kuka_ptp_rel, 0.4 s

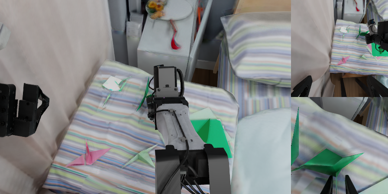R joints 12 122 85 -18 6 -8, 522 -48 38, 57 2 -82, 26 -95 16, 22. L joints 14 78 113 -87 9 11, 280 182 375, 63 0 -78, 0 -100 0, 93. Camera 103 -55 701, 55 9 -83, 17 -99 0

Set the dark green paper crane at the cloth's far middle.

R: PTP_REL {A1 -1.53, A2 -14.60, A3 -6.71, A4 -7.57, A5 -0.76, A6 -1.39}
R: GRIP(61.8)
L: GRIP(94.5)
